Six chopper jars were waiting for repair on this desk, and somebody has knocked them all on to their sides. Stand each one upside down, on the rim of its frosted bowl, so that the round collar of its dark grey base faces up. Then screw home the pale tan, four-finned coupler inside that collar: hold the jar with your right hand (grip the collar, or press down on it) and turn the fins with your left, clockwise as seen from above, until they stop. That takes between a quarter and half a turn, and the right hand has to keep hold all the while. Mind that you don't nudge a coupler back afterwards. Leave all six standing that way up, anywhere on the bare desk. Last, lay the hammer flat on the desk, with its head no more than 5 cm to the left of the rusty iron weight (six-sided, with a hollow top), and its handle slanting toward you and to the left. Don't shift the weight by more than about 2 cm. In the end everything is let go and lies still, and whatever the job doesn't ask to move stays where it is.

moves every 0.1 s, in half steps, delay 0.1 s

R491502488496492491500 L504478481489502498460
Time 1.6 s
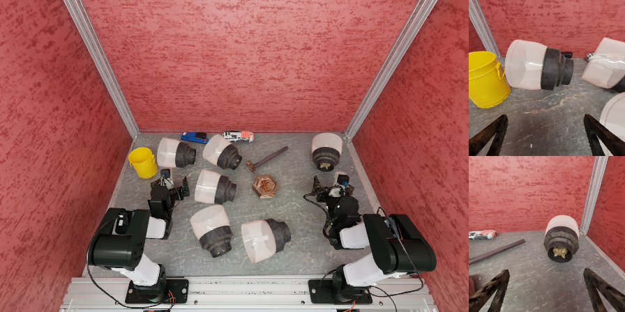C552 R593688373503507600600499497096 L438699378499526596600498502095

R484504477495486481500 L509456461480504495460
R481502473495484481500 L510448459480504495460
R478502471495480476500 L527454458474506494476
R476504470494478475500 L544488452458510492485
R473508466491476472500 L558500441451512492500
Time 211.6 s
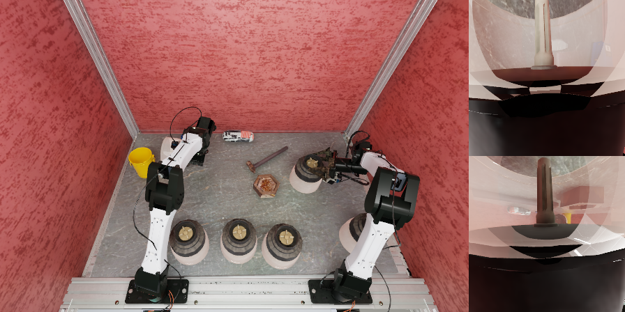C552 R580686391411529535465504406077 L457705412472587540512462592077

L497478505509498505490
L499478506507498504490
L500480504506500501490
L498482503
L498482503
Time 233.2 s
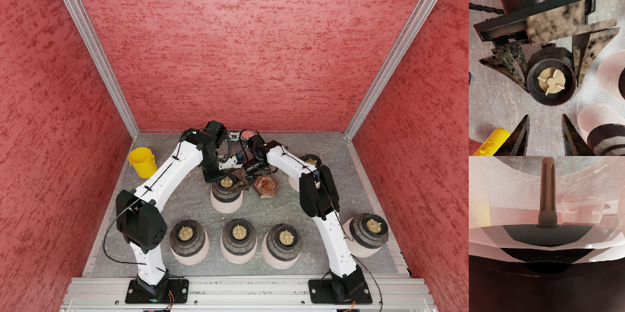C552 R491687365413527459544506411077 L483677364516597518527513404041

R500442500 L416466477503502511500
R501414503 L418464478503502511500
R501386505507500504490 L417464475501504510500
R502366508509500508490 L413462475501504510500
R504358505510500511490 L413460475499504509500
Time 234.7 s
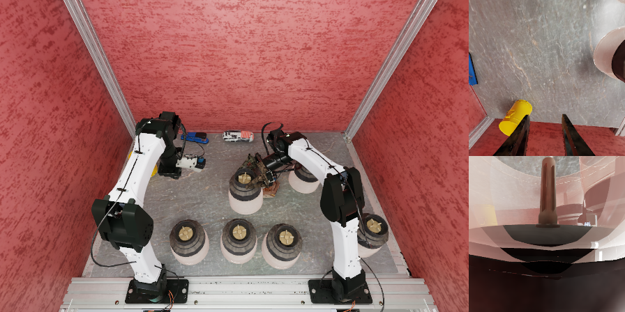C552 R509673360412532465534493406077 L449671364502599512496512401041

R573414494526516520490 L477476484500484500500
R575406498530518520490 L478478482500484500500
R577412491530520520490 L478478482498484499500
R566420490527516518490 L480478483499484497500
R571420493527520518490 L486478485501482498500
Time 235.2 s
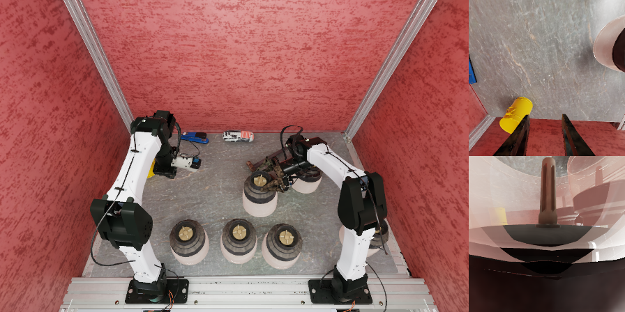C552 R523672358409532476523493403077 L445670365501599511493511401041

R576422493528522516490 L494480483501482498500
R566426490524520514490 L497480482500482496500
R571424490527522513490 L498480483500480496500
R573426489527522513490 L498480483502480497500
R564432486525520512490 L499482486502480497500
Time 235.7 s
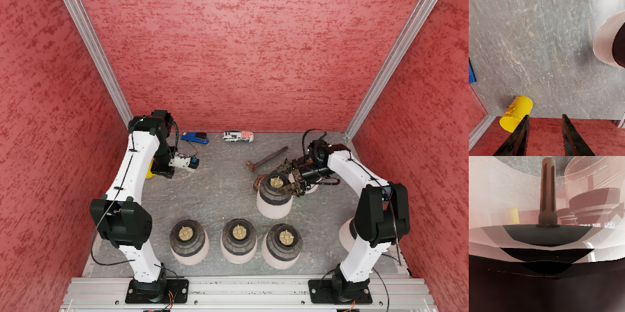C552 R538671356406532489510495401077 L444670364501599510493510401041

R571434486524524510490 L498484487502482497500
R573436478523526509490 L499484490504486498500
R561438478521522508490 L500484493504490498500
R567448484522526506490 L501488498504494498500
R567464488520526505490 L502496501
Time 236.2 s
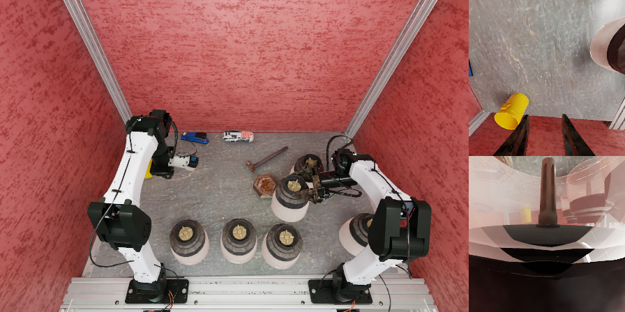C552 R552670353406533506493498400077 L443667362501599511500511401041

R562482492518526506490
R556490503519524507490 L502504501
R535492507522516506490 L502504501
R523490511525510505490 L502504501
R514488513527506504490 L501504503
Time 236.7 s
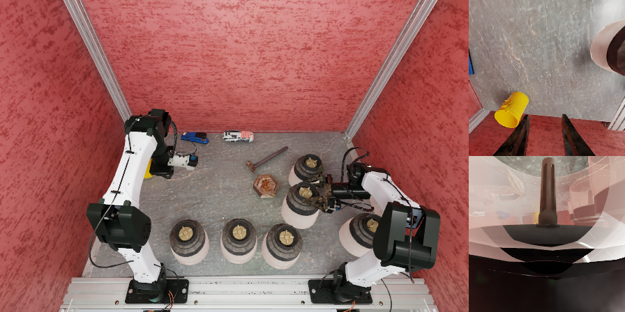C552 R562677350407532518479494402077 L443667362501599511502511401041

R510494515526506503490 L501504503
R509500517525504505490 L502504501
R508502518523504504490
R507488523523504504490 L500504500
R507486523520504505490 L500504500
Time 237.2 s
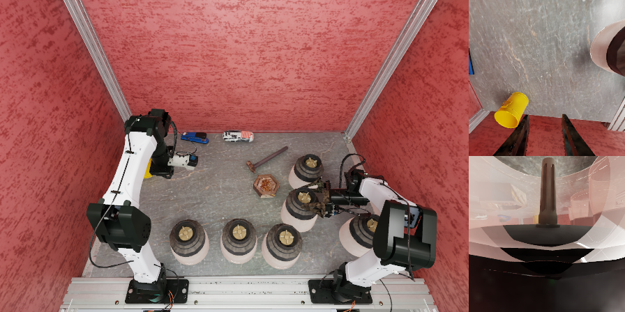C552 R563684349407533519479497402077 L443667362501599511502511401041

R509484524520504505490
R509482521518504506490
R508482518517504507490
R508486518516504505490
R509488517514504504490
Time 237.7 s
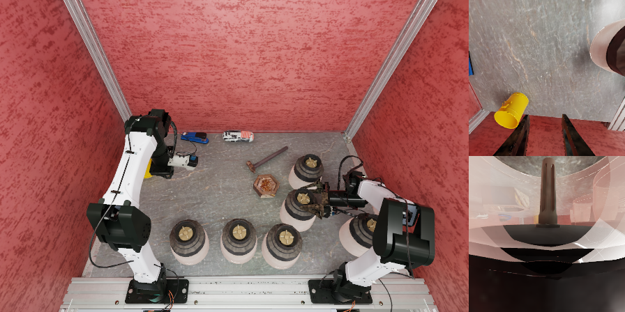C552 R563687350407531520479500402077 L443667362501599511501511401041

R509492517511504502490
R509498517509504501490
R510502515507504500490
R510504515505504499490
R511504513504504498490
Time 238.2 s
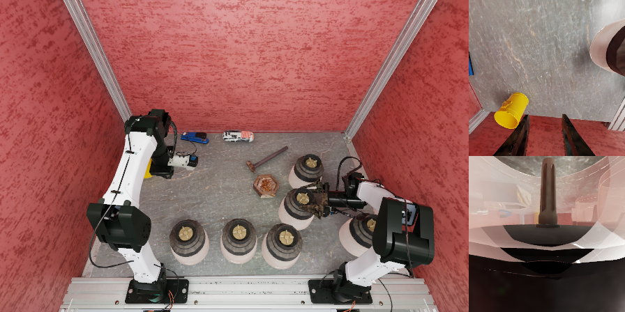C552 R563687350406527522478504402077 L443667362501599511501511401041

R510504511
R510504511503502495490
R510504511503502495490
R510504511503502495490
R510504511503504495490
R510504511503502495490
R510504511503504495490
R510504511503502495490
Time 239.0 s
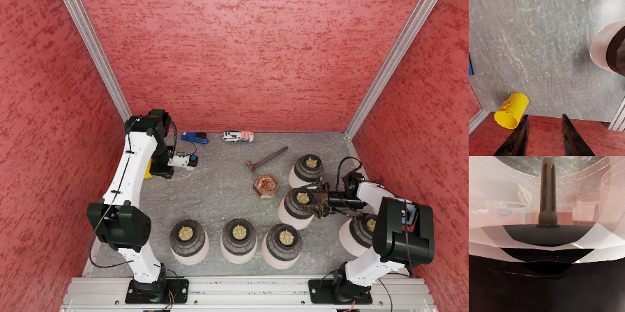C552 R563687351406526523478504403077 L443667362501599511501511401041

R510504511503502495490
R511506509503502495490
R511506509503502495490
R511506509503502495490
R510506511503502495519
R510506511503502495519
R510504511503502495516
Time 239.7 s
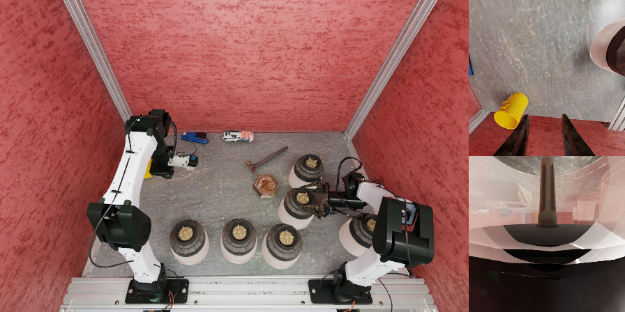C552 R563688351406526522477502403087 L443667362501599511501511401041

R508494509507502492500
R507490508508502493500
R507488508507502495500
R507486508509502496500
R505482507506502497500
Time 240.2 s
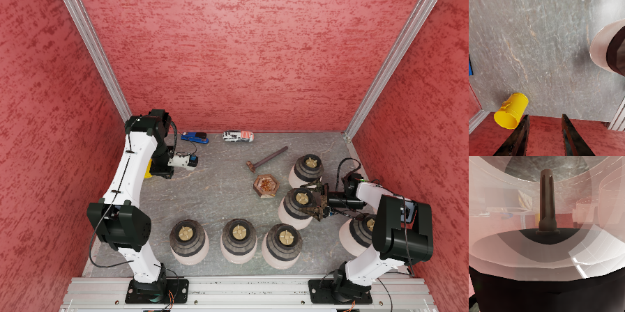C552 R563689351407528522477502403095 L443667362501599511501511401041

R507472504505504499500
R508464502503508499500
R513448498500514500500
R515434497498518503500
R520418493495522504500
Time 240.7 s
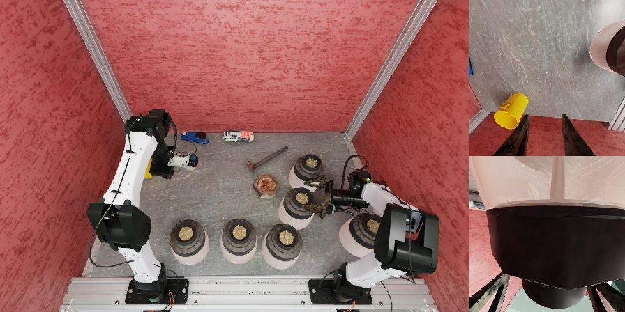C552 R566682352409529529472509404095 L443667362501599511501511401041

R521410491492526507500
R511420509496512495500
R503432527500498484500
R492460546502486473500
R484490547501480466500
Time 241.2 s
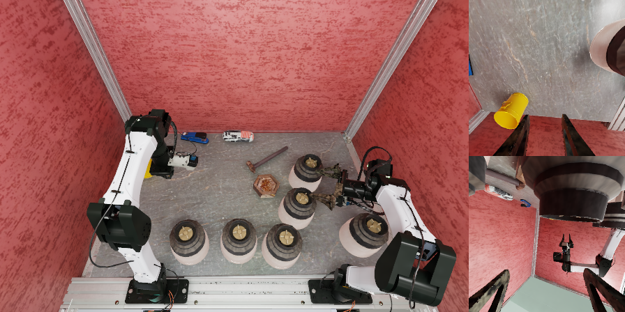C552 R570664355414532540464517408095 L443667362501599511501511401041

R477508544502476462500
R476508549505478459500
R474506552507478456460
R472506556508480454460
R468512558509480452465
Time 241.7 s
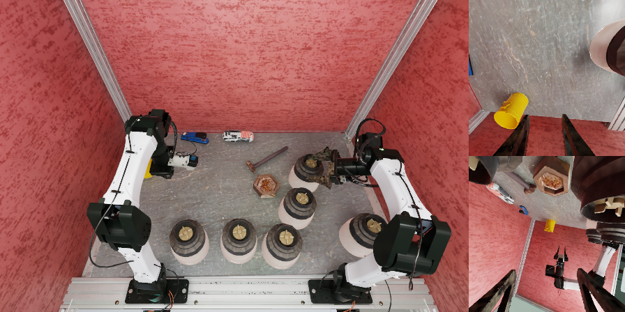C552 R565660366420550532482530406067 L443667362501599511501511401041

R465520560508482451487
R461528563508482451493
R459534566508482451500
R458542568508484451500
R458548568510484450500
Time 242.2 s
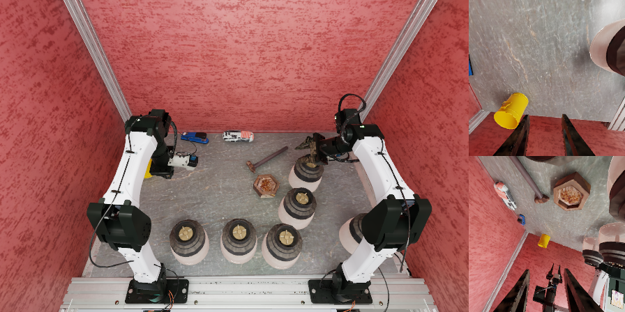C552 R556659380433568529503542409044 L443667362501599511501511401041

R470546547506488462500
R472552548506490462500
R470556552506490462500
R471552550508490466500
R466566547507488465500
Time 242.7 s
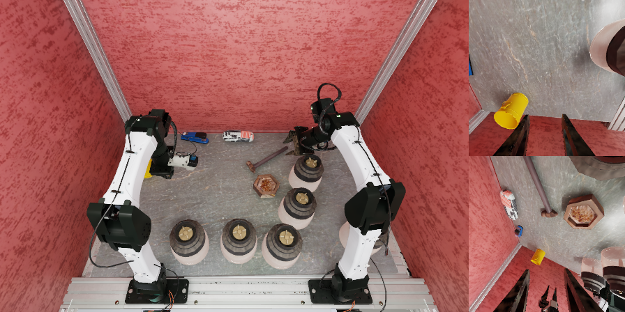C552 R549664391448580530520546413044 L443667362501599511501511401041

R467576545508488463500
R471570550511488465500
R470580547512488463500
R471584550515488462500
R474580552517490466500
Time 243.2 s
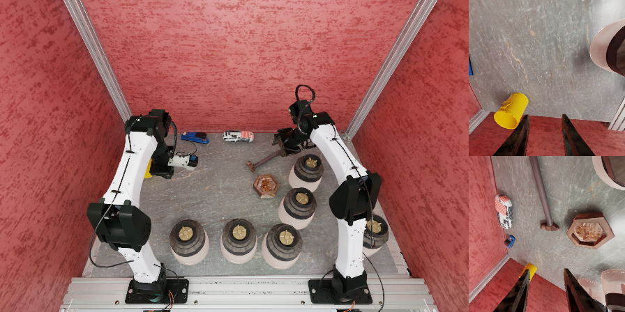C552 R542675397462587530534544417044 L443667362501599511501511401041

R473586551520488465500
R476586549519488467500
R479588543516490468500
R485574533511492477500
R491570527508494479500
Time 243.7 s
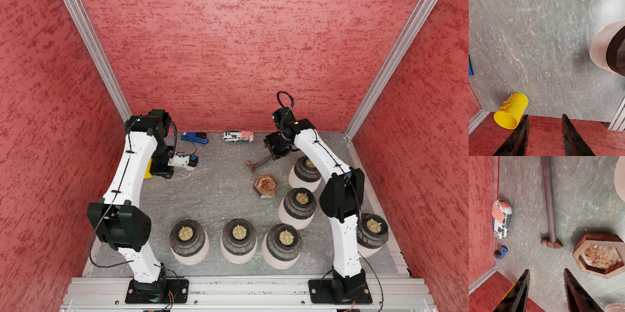C552 R537687404475590537546545423044 L443667362501599511501511401041

R493564524507494483500
R491562523507494483500
R487566518505494484500
R486560513501494487500
R487556511502494489500
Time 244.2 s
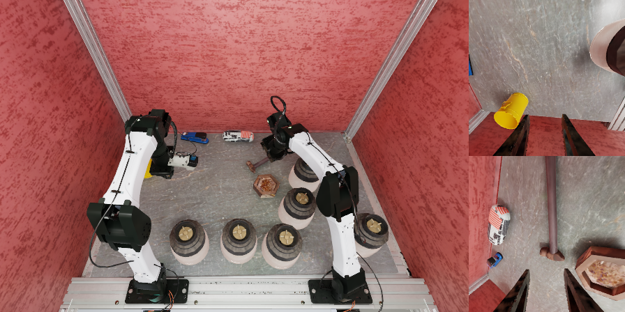C552 R537693407481589541550545426044 L443667362501599511501511401041

R489552510501496491500
R491552511501496491500
R489552510501496491500
R488556509499496490500
R490552506498494492500
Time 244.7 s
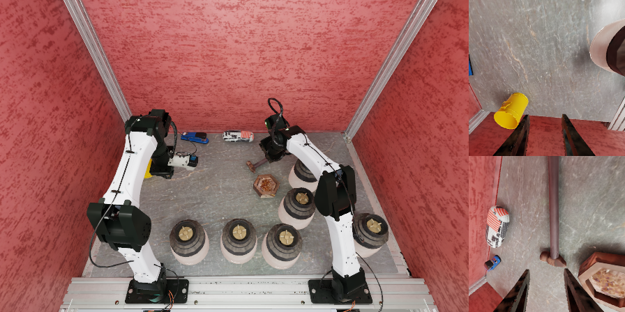C552 R536696409482589542551545427044 L443667362501599511501511401041

R489546503498494492500
R492540502498496492500
R492536502498496492500
R493536500498496492500
R491536499497496494500
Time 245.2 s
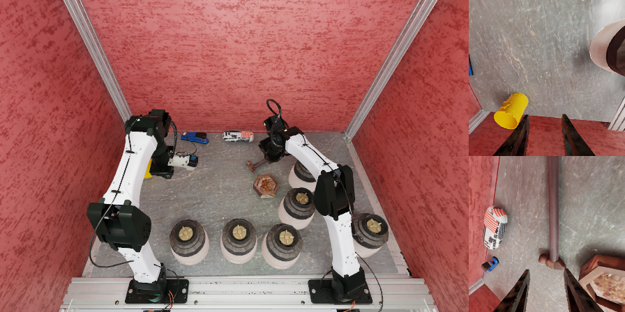C552 R536698409483589542552544427044 L443667362501599511501511401041

R493530500499496495500
R495518501
R499508502
hold
hold
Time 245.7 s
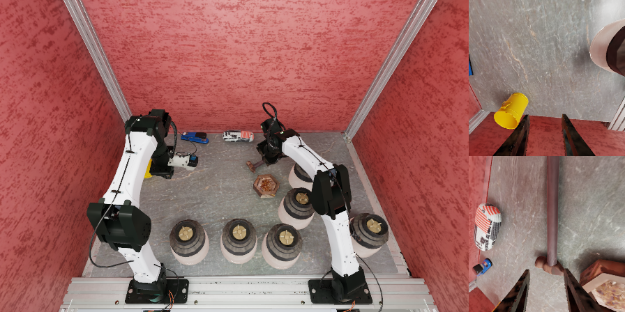C552 R534702409485590541555543428044 L443667362501599511501511401041

hold
hold
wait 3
R502514508501502494500
R506530517501504487500
R505542524501506482500
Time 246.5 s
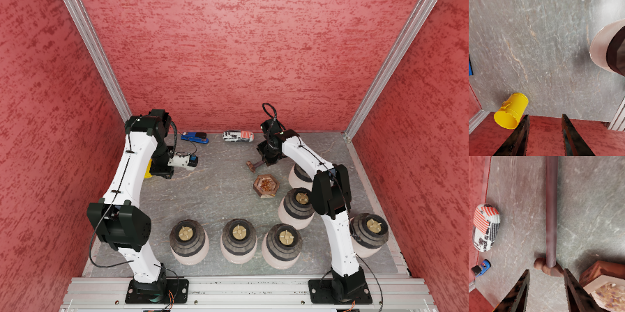C552 R535703409486590541555541428044 L443667362501599511501511401041

R505542526502506480500
R503532523504504486500
R504522521504504493500
R504514521
R499512525
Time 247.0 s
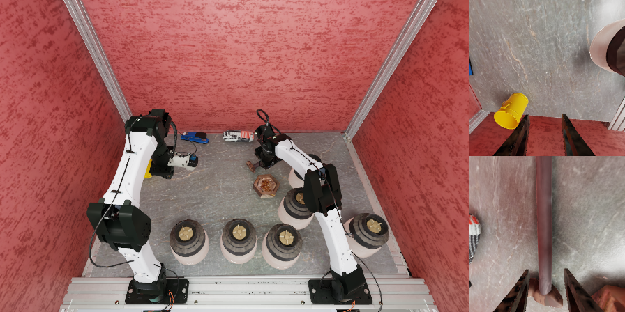C552 R536714412495591540557535426044 L443667362501599511501511401041

R498512527
R498510527506500501500
R500502521
R498498520
R498498520
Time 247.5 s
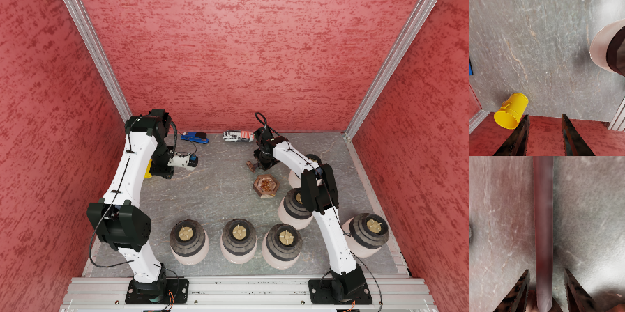C552 R535718414496591540558535426044 L443667362501599511501511401041

R499498518
R500500516
R502504517
R502508517
R502512517
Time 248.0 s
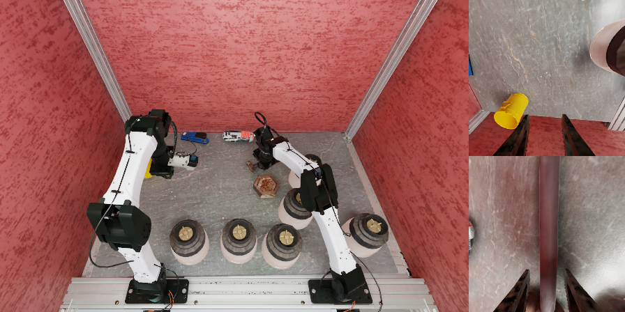C552 R534718415495591542558537427044 L443667362501599511501511401041

R504512514
R506512510
R505512507
R505512507
R506512506
R506512506
R506512506
